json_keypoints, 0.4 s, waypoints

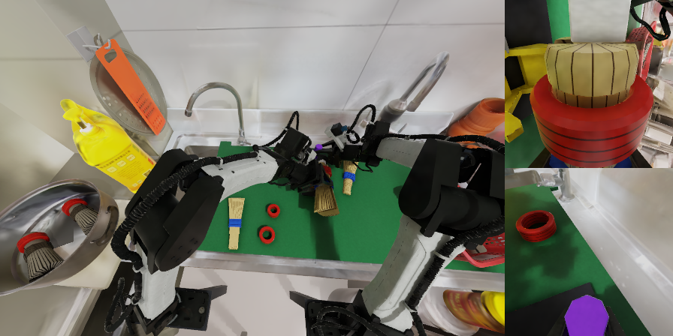R 505 -212 58, 42 81 -42, 89 -46 -1, 26. L 335 -193 89, -8 -84 -53, -6 -53 85, 47. Camera 78 -2 556, 55 7 -83, 7 -100 -3
{"right": {"points": [455.0, -308.6, 108.3, 484.9, -201.2, 58.5, 525.3, -222.3, 58.2]}, "left": {"points": [344.2, -91.5, 153.0, 333.3, -210.3, 117.4, 337.0, -175.0, 60.9]}}

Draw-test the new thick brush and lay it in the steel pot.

{"right": {"points": [454.9, -308.6, 108.2, 496.2, -207.1, 58.4, 514.0, -216.3, 58.3]}, "left": {"points": [343.8, -90.6, 153.7, 332.6, -197.2, 98.8, 333.5, -186.3, 81.3]}}
